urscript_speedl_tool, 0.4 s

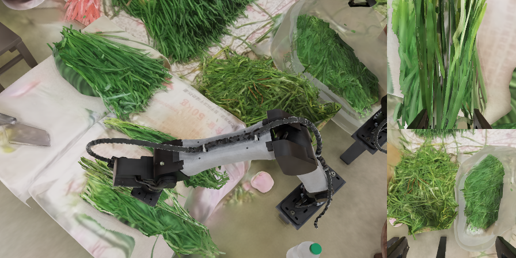R 464 633 736, -28 89 36, 76 -2 65, 93. L -128 853 258, -32 94 10, 39 3 92, 50. Camera 941, 0 89 46, 100 0 0

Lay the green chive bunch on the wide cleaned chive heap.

speedl(in_tool([0.000, 0.000, 0.000, 0.00, 0.00, 0.00]), a=5) # right
rq_move(0) # right
speedl(in_tool([-0.017, -0.050, 0.063, -0.01, -0.01, 0.00]), a=5) # left
rq_move(137) # left
